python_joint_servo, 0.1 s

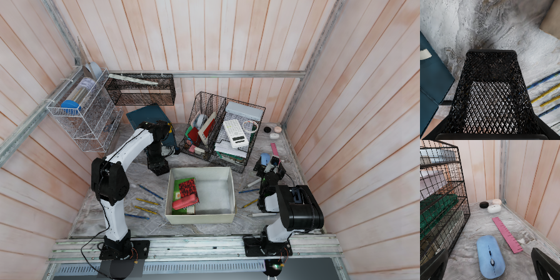R joints -2 90 11 73 19 4, 357 -371 122, 93 -35 -10, -35 -93 -5, 97. L joints -19 116 105 -81 -10 55, 367 209 123, 2 18 -98, -97 -25 -7, 76. Camera -120 -55 886, 63 -1 -77, -2 -100 0
right.servo_j([-0.030, 1.566, 0.195, 1.273, 0.327, 0.077])
right.gripper.move(0.097)
left.servo_j([-0.334, 2.018, 1.838, -1.419, -0.179, 0.960])
left.gripper.move(0.076)

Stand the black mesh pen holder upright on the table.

left.servo_j([-0.372, 2.082, 1.818, -1.511, -0.309, 0.925])
left.gripper.move(0.034)
